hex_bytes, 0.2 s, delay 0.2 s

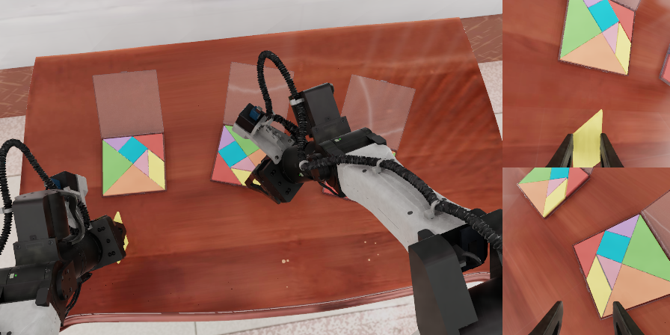R 14 791 312, -57 80 17, 55 22 81, 47. L -221 796 211, 20 84 50, 91 -35 23, 25. Camera 858, 0 93 38, 100 0 0

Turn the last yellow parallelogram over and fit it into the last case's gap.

7EE7CC7A48848B299A7D57DC8E08156997CE6E7D87
